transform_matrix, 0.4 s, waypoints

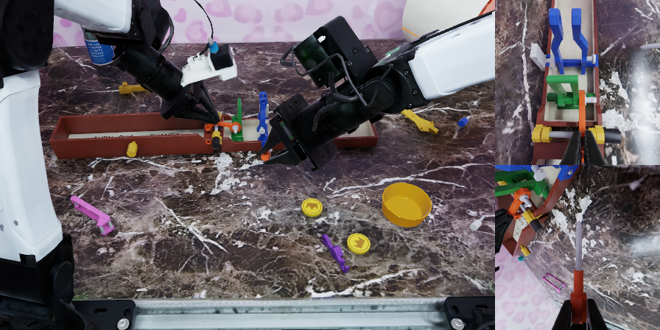R 235 20 95, 21 63 -75, -56 -55 -62, 12. L 360 117 69, 1 -66 -75, -100 -5 2, 5. Camera -219 45 540, 70 1 -72, 0 -100 -2
right matrix: 0.798 -0.565 0.210 0.235 -0.552 -0.546 0.631 0.020 -0.242 -0.619 -0.747 0.095; gripper: 0.012
left matrix: 0.049 -0.999 0.013 0.360 -0.752 -0.045 -0.658 0.117 0.657 0.022 -0.753 0.069; gripper: 0.005

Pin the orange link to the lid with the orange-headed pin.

right matrix: 0.798 -0.564 0.211 0.235 -0.552 -0.545 0.631 0.020 -0.241 -0.620 -0.747 0.095; gripper: 0.006
left matrix: 0.037 -0.999 0.020 0.357 -0.733 -0.041 -0.679 0.118 0.679 0.010 -0.734 0.067; gripper: 0.000
